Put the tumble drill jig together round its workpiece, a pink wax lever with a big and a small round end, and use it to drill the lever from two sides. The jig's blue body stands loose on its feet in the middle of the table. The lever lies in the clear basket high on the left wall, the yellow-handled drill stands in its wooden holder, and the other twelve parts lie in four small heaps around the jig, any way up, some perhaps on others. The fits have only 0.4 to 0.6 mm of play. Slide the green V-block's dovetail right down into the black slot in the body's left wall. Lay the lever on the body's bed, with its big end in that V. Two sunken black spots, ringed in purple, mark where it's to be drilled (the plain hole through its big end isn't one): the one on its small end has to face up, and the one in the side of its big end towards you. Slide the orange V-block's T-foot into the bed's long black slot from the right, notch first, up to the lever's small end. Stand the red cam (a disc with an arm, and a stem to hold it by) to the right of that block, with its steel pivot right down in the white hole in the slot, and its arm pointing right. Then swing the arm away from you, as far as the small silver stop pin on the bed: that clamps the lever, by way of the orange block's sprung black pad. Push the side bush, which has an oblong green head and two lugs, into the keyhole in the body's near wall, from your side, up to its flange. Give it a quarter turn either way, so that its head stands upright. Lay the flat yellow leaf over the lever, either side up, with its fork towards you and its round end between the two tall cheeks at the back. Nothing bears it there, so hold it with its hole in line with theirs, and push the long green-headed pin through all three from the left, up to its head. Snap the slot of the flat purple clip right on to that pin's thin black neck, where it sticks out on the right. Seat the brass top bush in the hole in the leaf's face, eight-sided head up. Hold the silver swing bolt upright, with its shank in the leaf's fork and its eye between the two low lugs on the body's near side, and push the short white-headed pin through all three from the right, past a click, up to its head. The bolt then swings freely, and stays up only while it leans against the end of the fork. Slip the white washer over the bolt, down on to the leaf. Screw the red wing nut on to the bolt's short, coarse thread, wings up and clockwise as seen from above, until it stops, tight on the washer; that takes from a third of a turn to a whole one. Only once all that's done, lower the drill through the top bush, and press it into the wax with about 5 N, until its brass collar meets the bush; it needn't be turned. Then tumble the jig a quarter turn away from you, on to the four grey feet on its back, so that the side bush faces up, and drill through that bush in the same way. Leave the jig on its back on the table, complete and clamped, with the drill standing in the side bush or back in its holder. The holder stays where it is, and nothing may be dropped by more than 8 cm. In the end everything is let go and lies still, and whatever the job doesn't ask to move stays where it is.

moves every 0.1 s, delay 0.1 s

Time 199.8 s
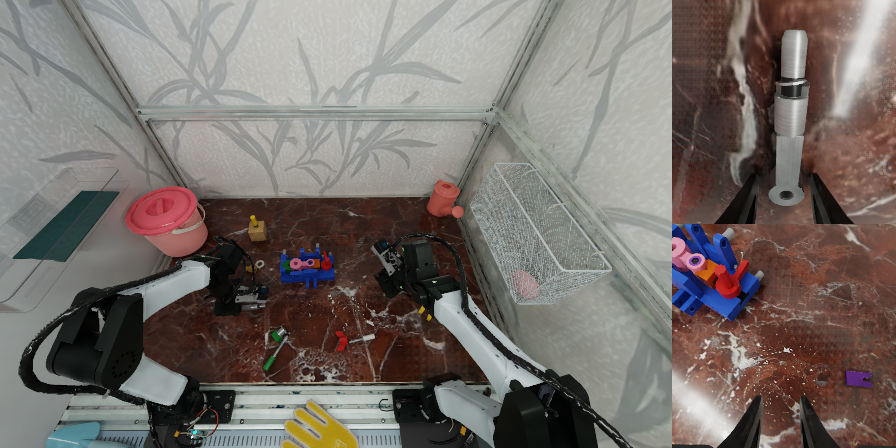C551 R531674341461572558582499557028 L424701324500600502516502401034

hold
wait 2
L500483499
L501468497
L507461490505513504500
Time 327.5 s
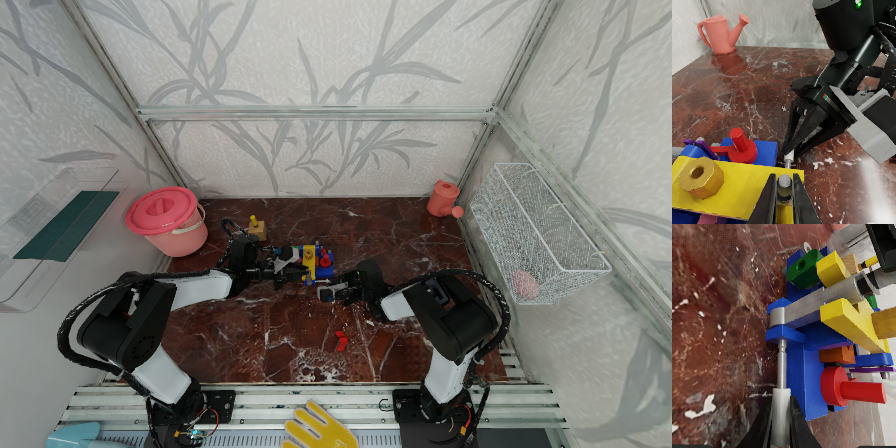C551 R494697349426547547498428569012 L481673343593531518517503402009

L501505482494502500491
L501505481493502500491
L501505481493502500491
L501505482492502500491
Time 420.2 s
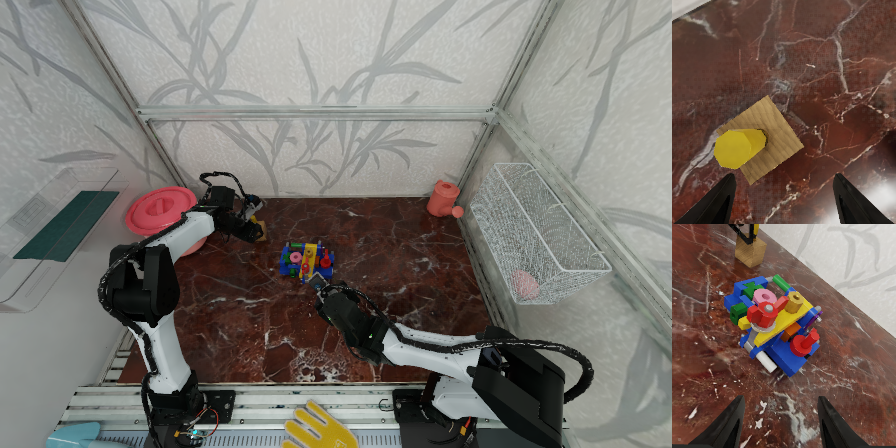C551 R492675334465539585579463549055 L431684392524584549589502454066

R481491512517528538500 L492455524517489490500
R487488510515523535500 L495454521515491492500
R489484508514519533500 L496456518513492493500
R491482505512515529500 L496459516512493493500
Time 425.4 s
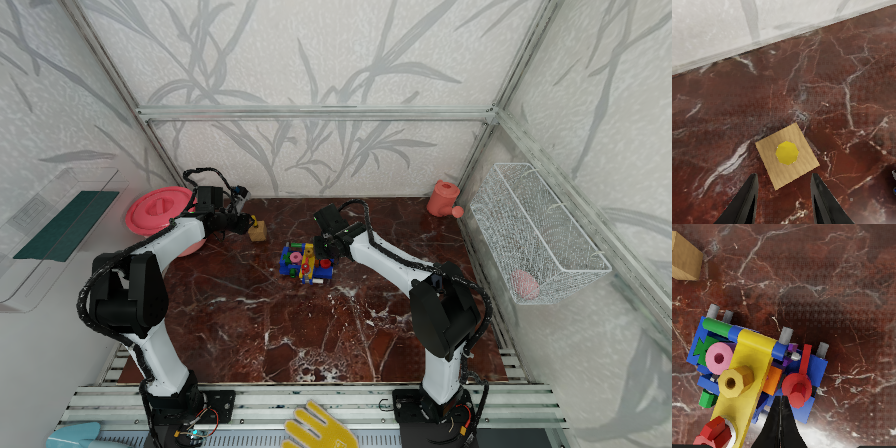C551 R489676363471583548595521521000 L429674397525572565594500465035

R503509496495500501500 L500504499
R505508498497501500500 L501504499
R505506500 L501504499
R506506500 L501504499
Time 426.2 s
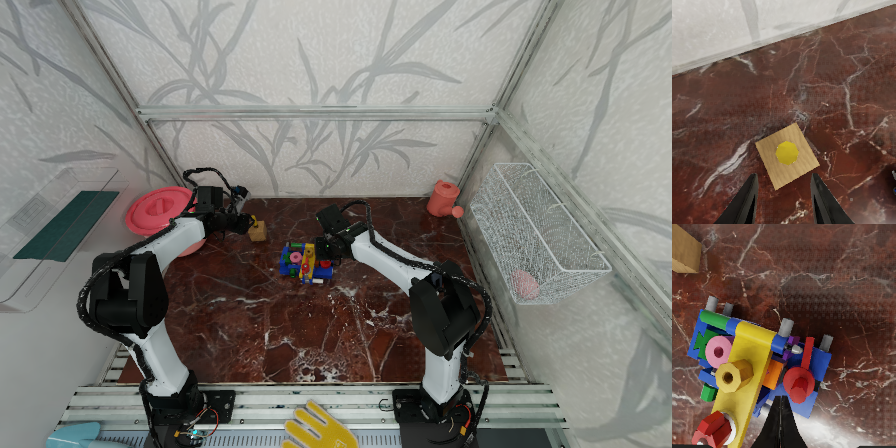C551 R490677362469584544595524520000 L429674397525572565594500465035

R501502499 L500503499
L500503499
L500502500
hold
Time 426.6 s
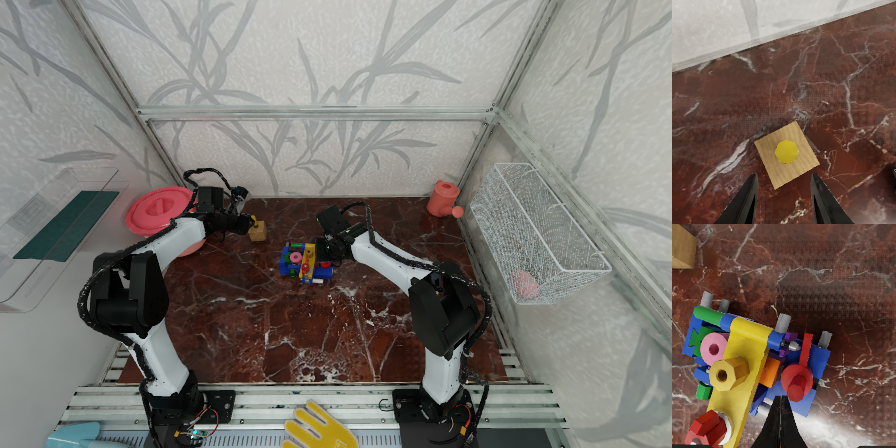C551 R490678361469585544595524520000 L429674396524573564594499465035

hold
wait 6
R500504502 L502502504
R501508503 L504505507
R501510504 L505507510
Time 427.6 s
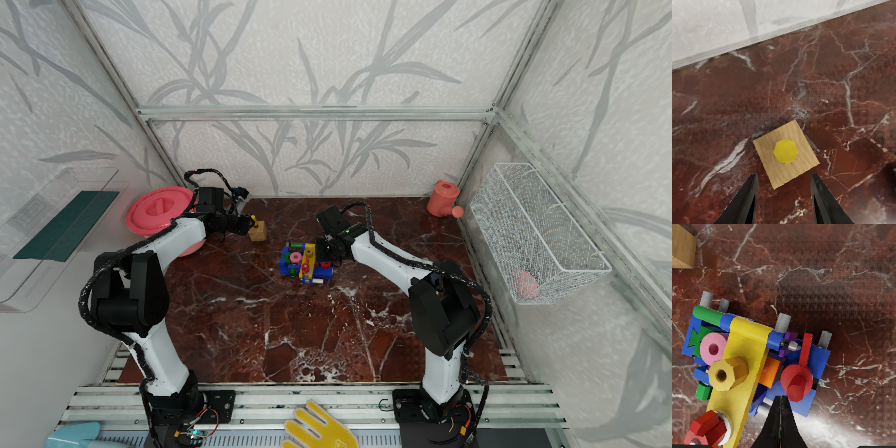C551 R490679361470585544595524520000 L429676396525573563594499465035

R500511504 L504505513
R499511501499499500500 L505499516504499500500
R499511499498499499500 L505495517506499500500
R502516493495499498500 L505494518506499500500
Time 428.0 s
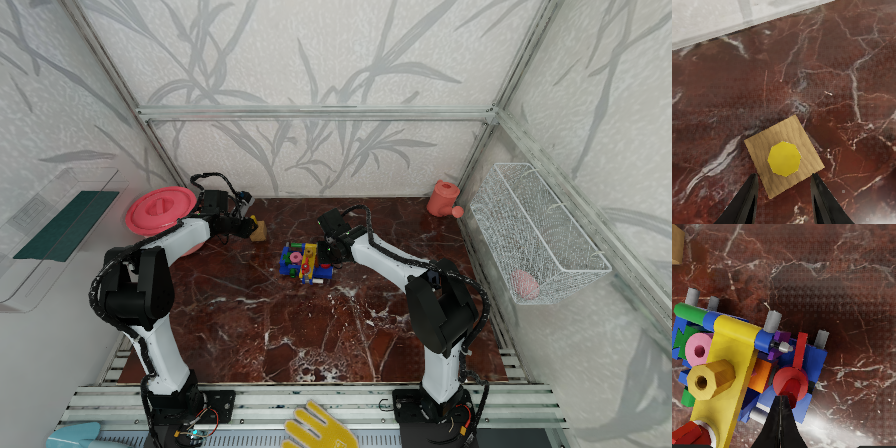C551 R491682362470585543595524519000 L429681397525576560593498464035

R505524488492499496500 L504494518506498500500
R507531484490498494500 L502493516505498500500
R509536480488498493500 L501490513505498500500
R511540478487499491500 L500488512505498500500
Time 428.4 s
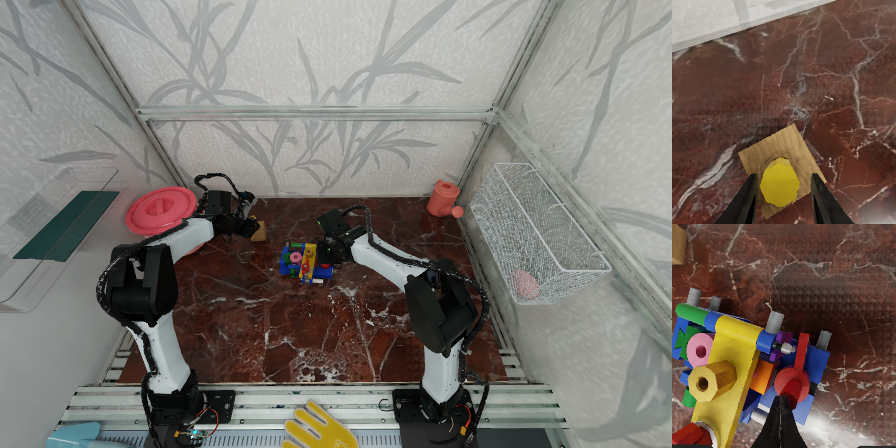C551 R491682362469585543595525519000 L431683399525575561593498464035

R511540477486498491500 L500488511505498500500
R512543475485498490500 L500488510505498500500
R513546474484499490500 L500489510505498500500
R514548472483498489500 L500490509504498500500
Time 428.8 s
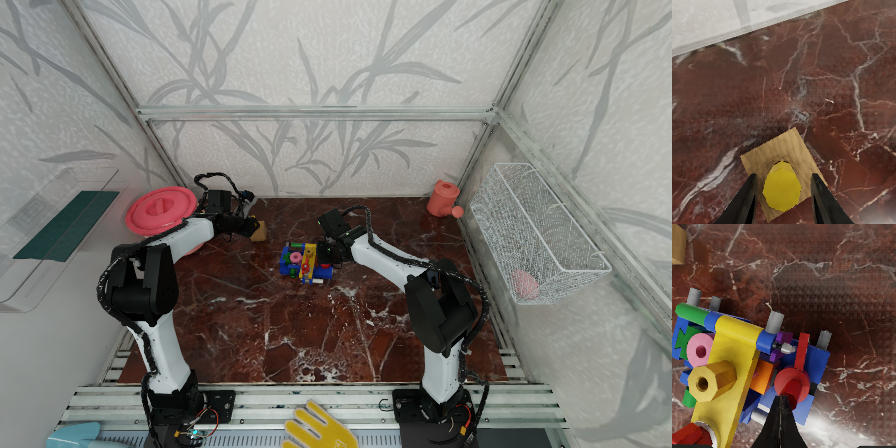C551 R491682362469585543595525519000 L431682400525574562593498464035

R515551471483498489500 L500493506503498500500
R516553470482498488500 L500497503
R516555469481498488500
R517556468481498488500
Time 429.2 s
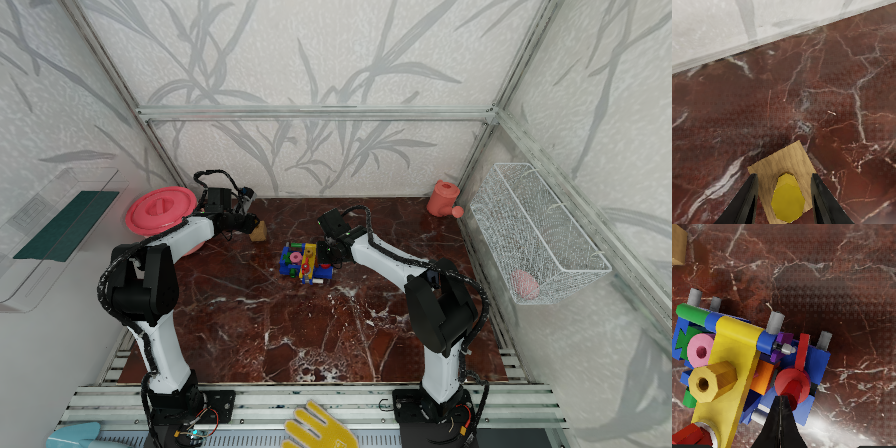C551 R491682362469585543595525519000 L431680402524572565594500465035

R517556468481498488500 L500502499
R517556468481498487500 L500502498
R518556469481499487500 L500502498
R518556469481499487500 L500502498
R518556469481499487500 L500502498
R518556469481499487500 L500502498
R518556469481499487500 L500502498
R518556469481499487500 L500502498
R518556469481499487500 L500502498
R518556469481499487500 L500502499
R518556469481499487500 L500502499
R518556469481499487500 L500502499
R518556469481499487500 L500502499
R518556469481499487500
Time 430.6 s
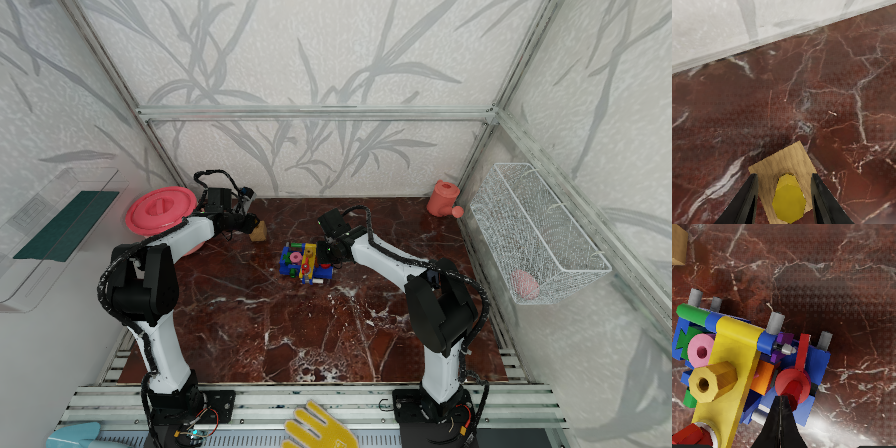C551 R490682362469585543595525519000 L431680402524572565594500466035

R518556469481499487500
R518556469481499487500
R515542476485499489505 L500500499500500500495
R512530482488499492500 L500500499500500500495
R510521486491500493500 L500500500500500500490
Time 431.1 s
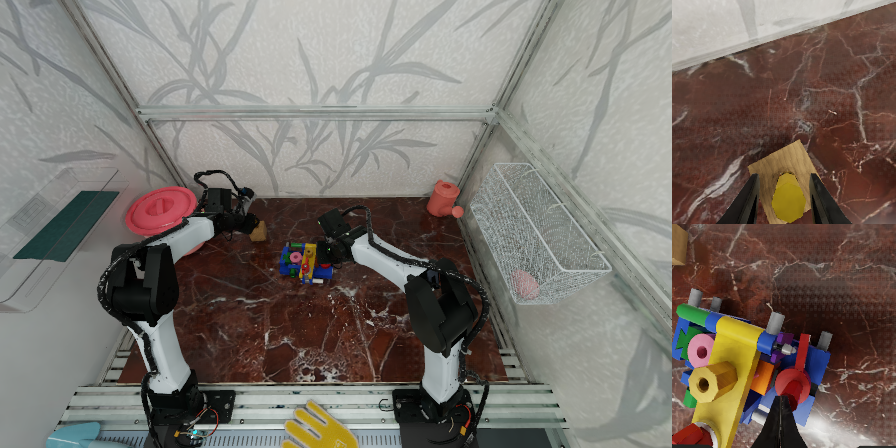C551 R490682362469585543595525519000 L431681402524572565594500466032

R509520486491499493500 L500498501500500500490
R507513489493499495500 L500498501500500500490
R505507492495500496500 L500498501500500500490
R504503494496499496500 L500498501500500500490
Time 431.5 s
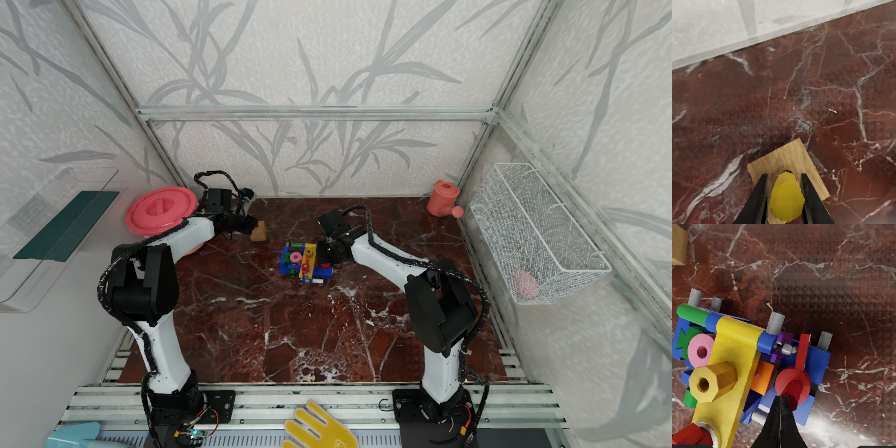C551 R490682362469585543595525519000 L431681402524573564594499466018

R503500494497499497500 L500498501500500500492
R502497496498499497500 L500498501500500500495
R501495498499499498500 L500498501500500500495
R500492499 L500498501500500500505
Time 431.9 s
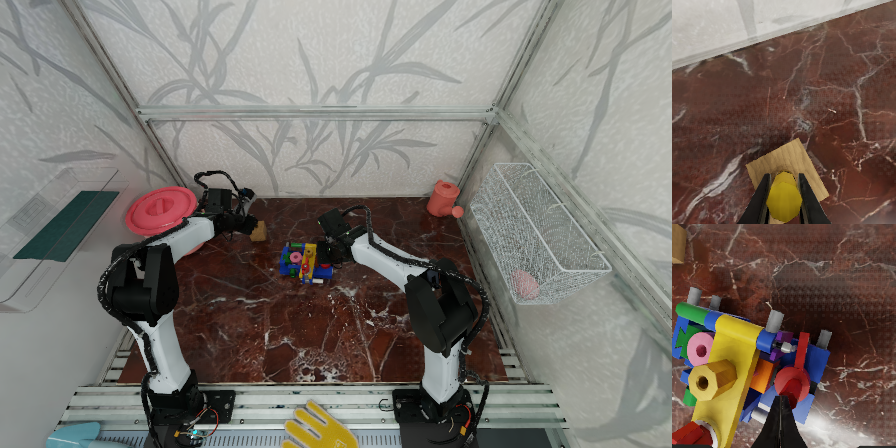C551 R491682362469585542595525519000 L431681402524573564594499466016

R499490501501500499500 L500498501
R498487503502500500500 L500498501
R497486505 L500498501
R497486505503500501500
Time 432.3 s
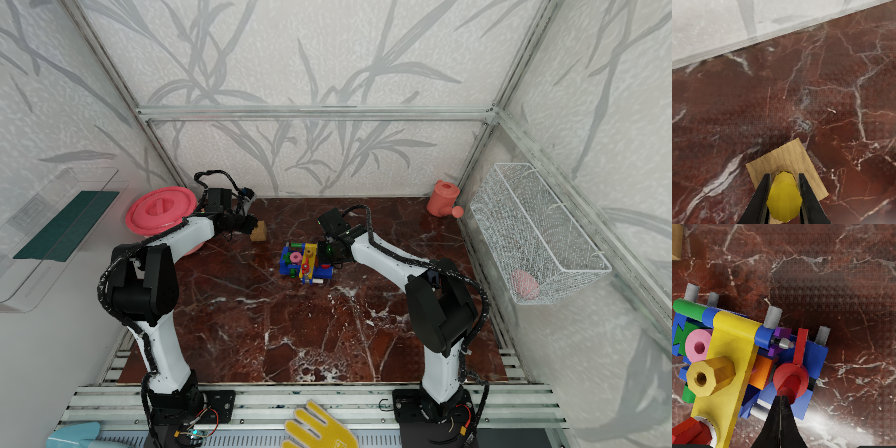C551 R491682361470586541595524519000 L431681402524573564594499466016

R497486505503500501500
R497487504
R497487504
R497487504
R497487504
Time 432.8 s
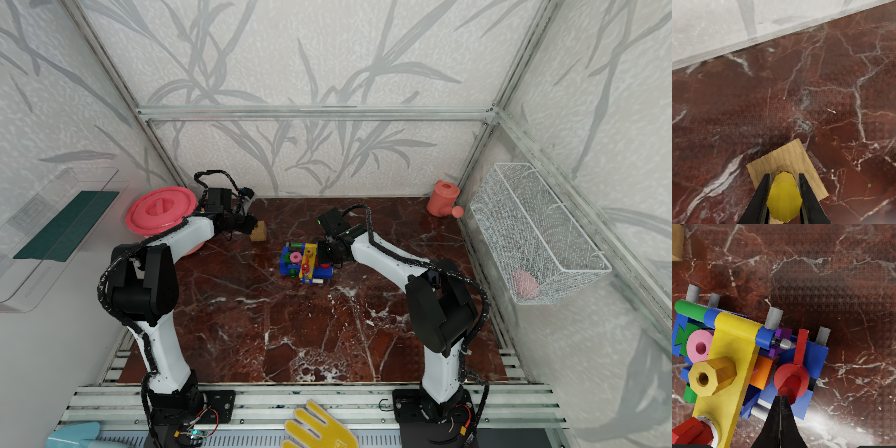C551 R491682361470586541595524519000 L431680402524573564594499466016

R497488504
R499492503
R501495501
R502498500
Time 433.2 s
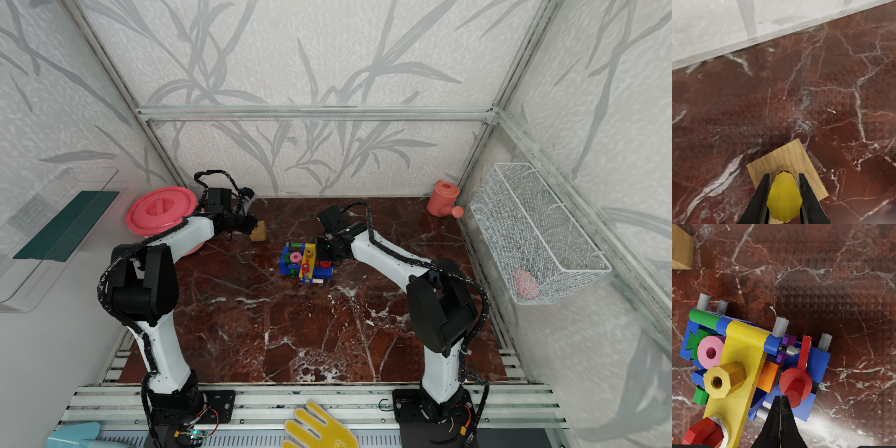C551 R490679362469585543595525519000 L431680402524573564594499466016

R501498500
R500497500
R500497500
R500497500
R500497500
R500497500
R500497500
R500497500
R500498500
hold
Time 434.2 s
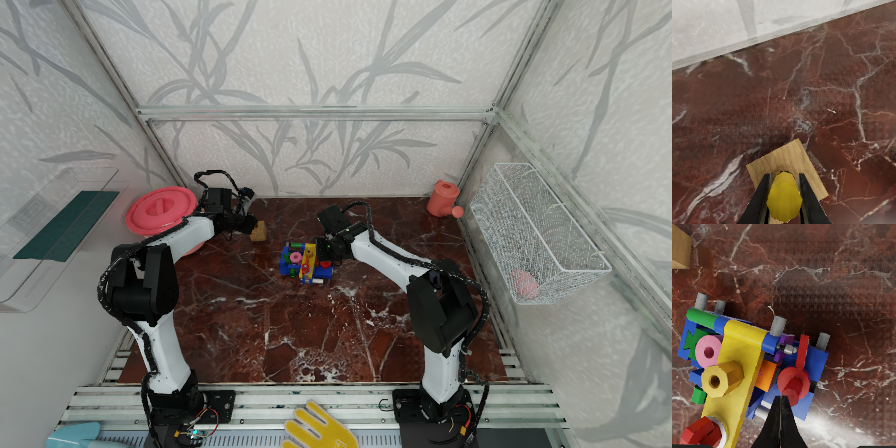C551 R491679362470585543595524519000 L431680402524573564594499466017

hold
hold
hold
R504505510496505501490
R508509519493510502500
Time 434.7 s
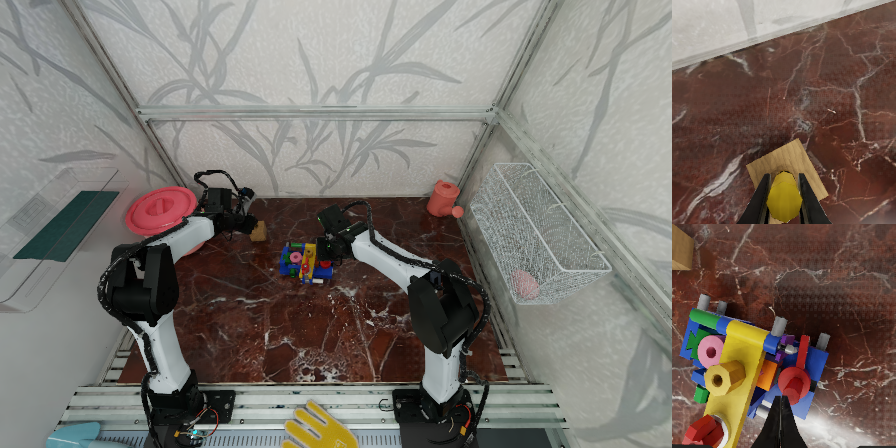C551 R491679362469585543595525519000 L431680402524573564594499466017

R512513527490515503500
R514525529486517503500
R512538518484514502500
R508542509484511501500
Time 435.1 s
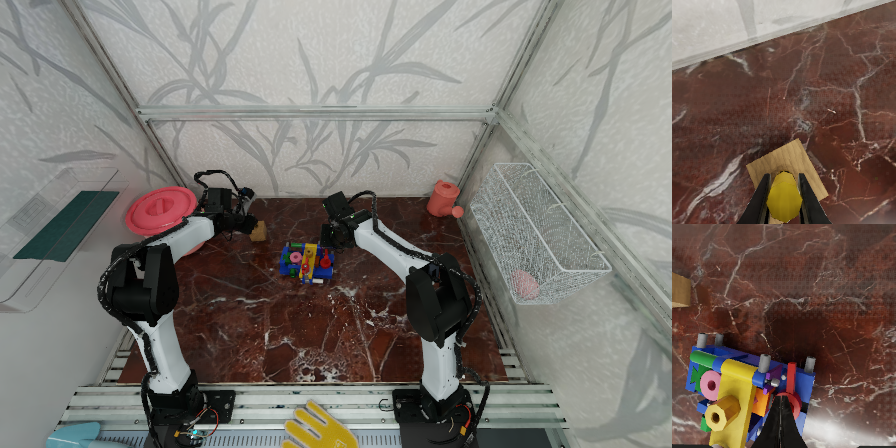C551 R494676373472585546596529506000 L431680402524573564594499466017

R502541500487507501500
R499537498491504501500
R497532497493502501500
R497532497494501500500
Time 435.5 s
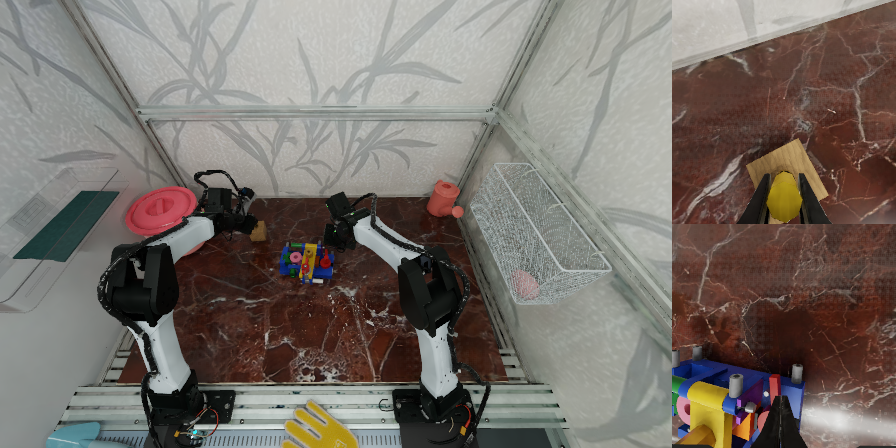C551 R496682375475588541596529497000 L431680402524573564594499466017

R497535496494501500500
R498538495493501499500
R499537494493501499500
R499536495494501499500
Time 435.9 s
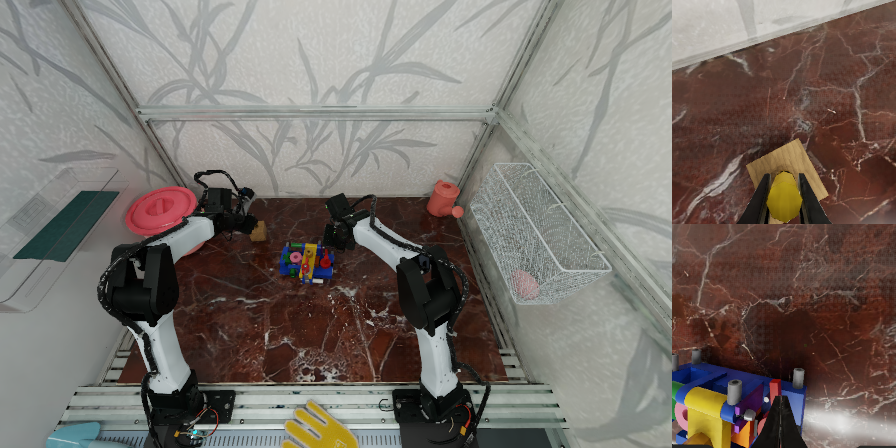C551 R496684375474587542595530496000 L431680402524573564594499466017

R499536495494500499500
R499535495494500500500
R498533495494500500500
R499531494494501499500
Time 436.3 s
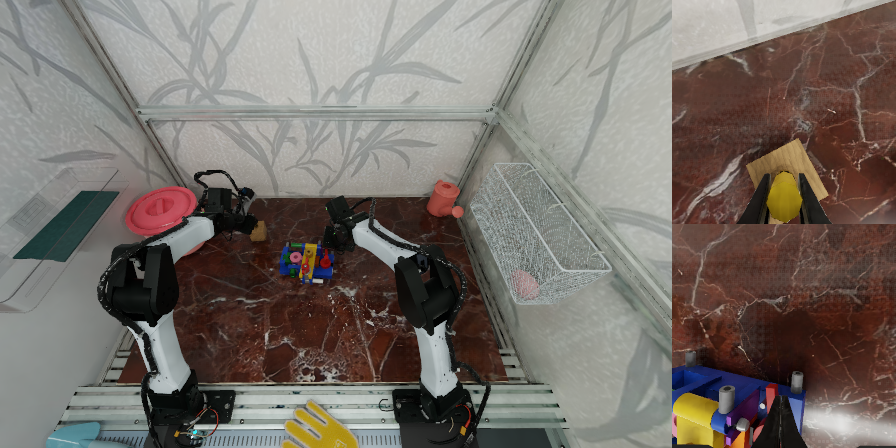C551 R496686376474587542595530496000 L431680402524573564594499466017

R499529494494501499500
R500529494494500499500
R500529493493500499500
R500529493493500499500
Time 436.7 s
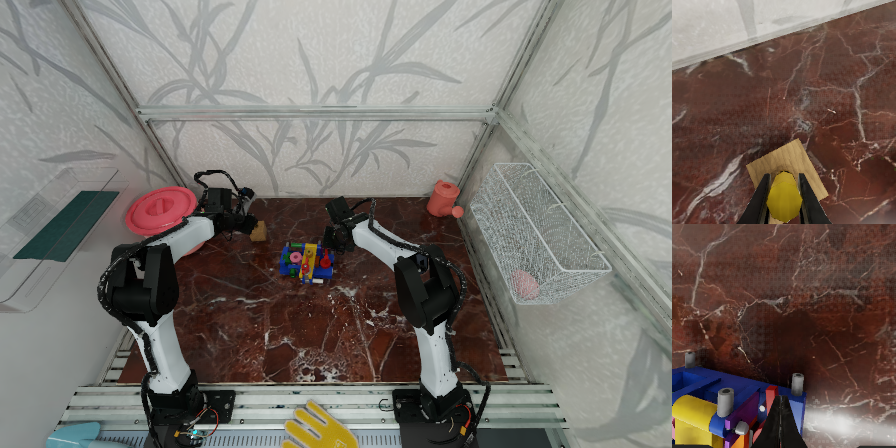C551 R496687376474587542595530496000 L431680402524573564594499466017

R500525493494500499500
R500516495496500500500
R499504498
R498498501
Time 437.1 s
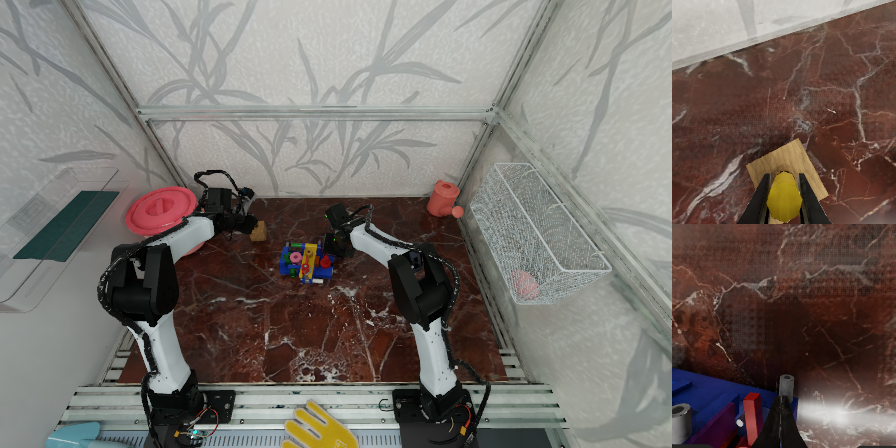C551 R496694374475590537596529494000 L431680402524573564594499466017

R499498501
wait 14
R499498501
R497497501
R495497501
R494498500
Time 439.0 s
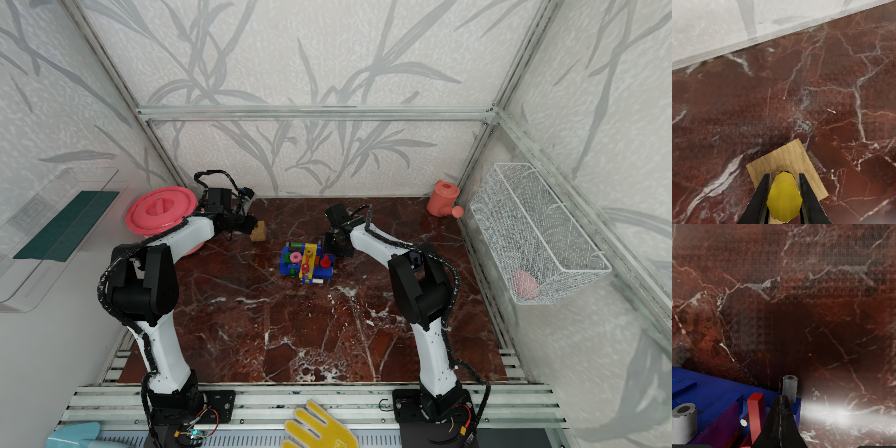C551 R495694374474589537595530494000 L431680402524573564594499466017

R494500498
R494503497
R495503497
R495504497
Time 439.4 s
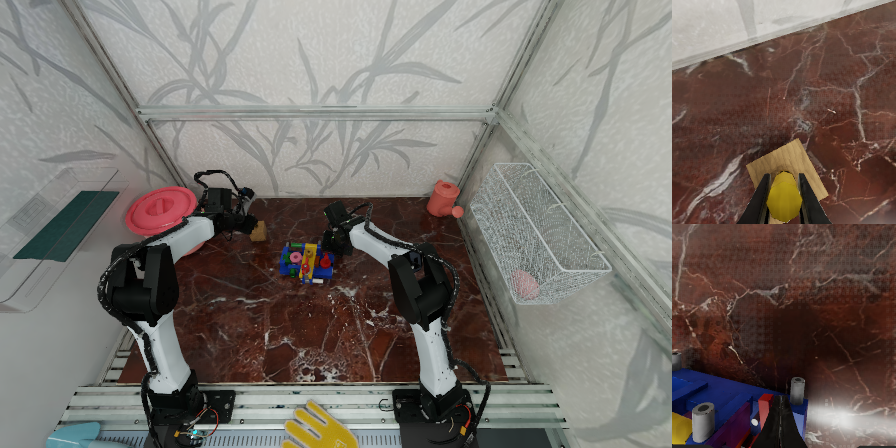C551 R494692375473588538595531494000 L431680402524573564594499466017

R496505496
R496505496
R496505496
R496504497
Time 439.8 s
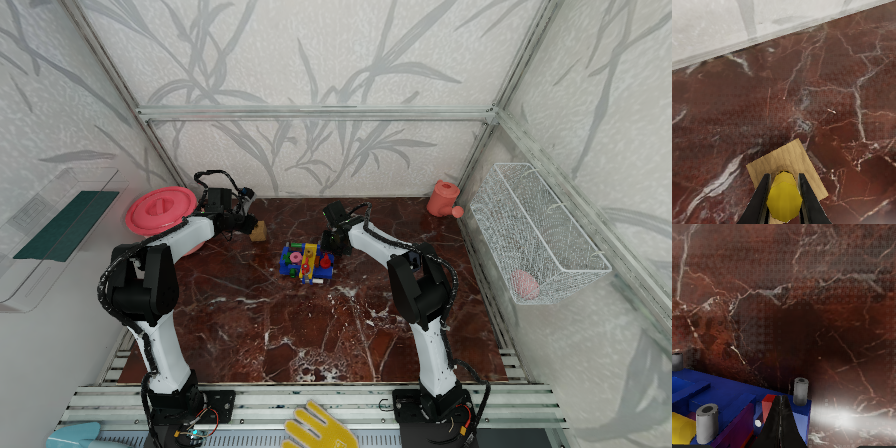C551 R494692375473588538595531494000 L431680402524573564594499466017

R496504497
R496504497
R496504497
R495504497
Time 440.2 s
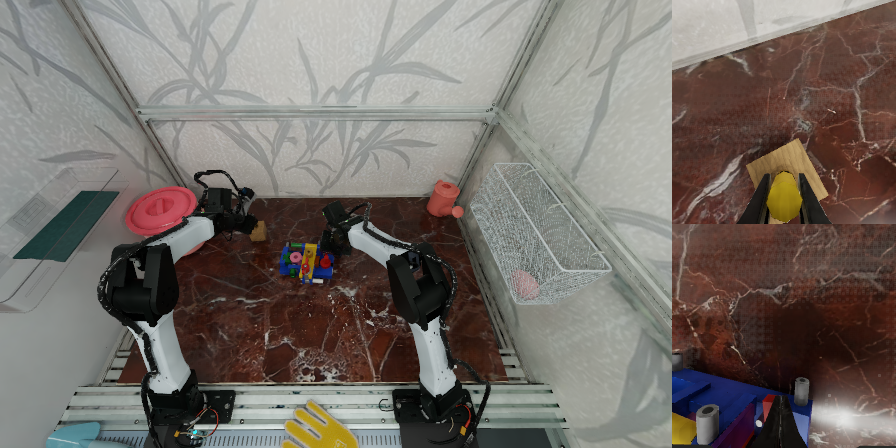C551 R493692375473589538595531494000 L431680402524573564594499466017

R495504497
R496503498
R497502498
R497501498
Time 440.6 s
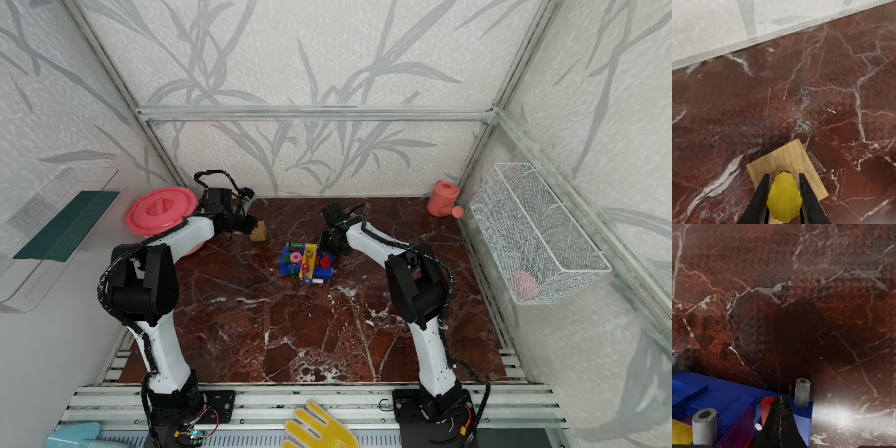C551 R493693375475589538595529494000 L431680402524573564594499466017

R497500499
R497500499
R497500499
R498500499
R498500499
R498500499
R498500499
R498500499
R498500499
R498500499
R498500499
R498500499
R498500499
R498500499
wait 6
R505497499
R512494498
R514480498
R516466498
R517448499502500500500 L500489500
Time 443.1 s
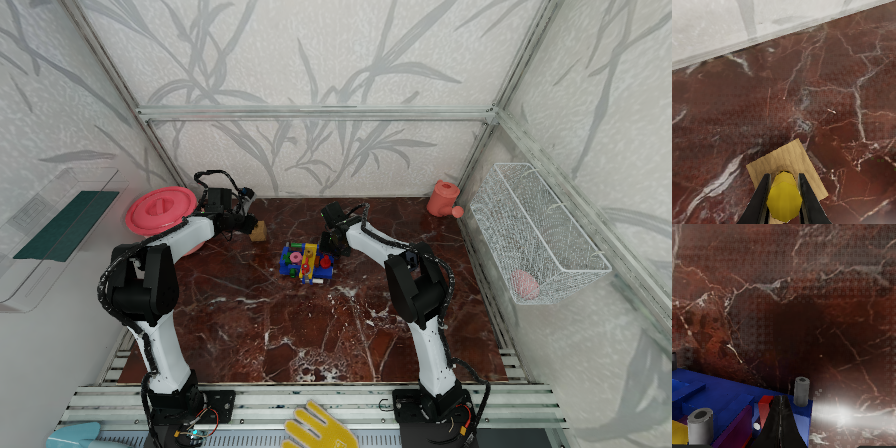C551 R493694374475590535595529494000 L431680402524573564594499466017

R518431503505500500500 L500478500
R510411508514496501500 L500467500
R504401512522493502500 L500461498
R499402507529489501500 L500459496
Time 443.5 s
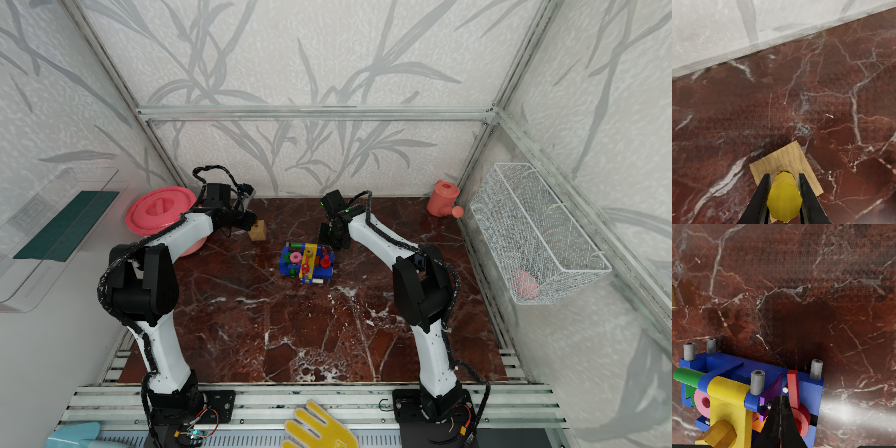C551 R490675375468586539594534502000 L431675403524573564594499465017

R495407503534486500500 L499456494
R496431497538486500500 L500451493
R499452495542487501500 L500447492
R507473490543490501500 L521453482
